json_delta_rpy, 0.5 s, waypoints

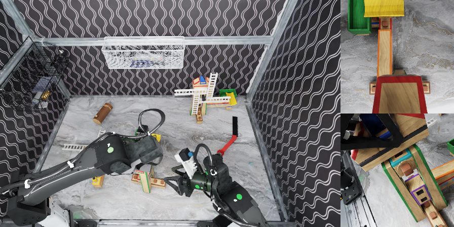R 149 -102 236, 31 87 -38, 79 -46 -40, 57. L 204 3 260, 49 -9 -87, -19 -98 0, 31. Camera -101 -108 914, 62 1 -79, 1 -100 -1

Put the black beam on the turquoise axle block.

{"right": {"position": {"x": -0.2, "y": 0.1, "z": 0.2}, "rotation": {"roll": 0.0, "pitch": 0.0, "yaw": 0.1}, "grip": 0.61}, "left": {"position": {"x": 0.9, "y": -0.2, "z": -6.7}, "rotation": {"roll": -0.1, "pitch": 0.0, "yaw": 0.1}, "grip": 0.00}}
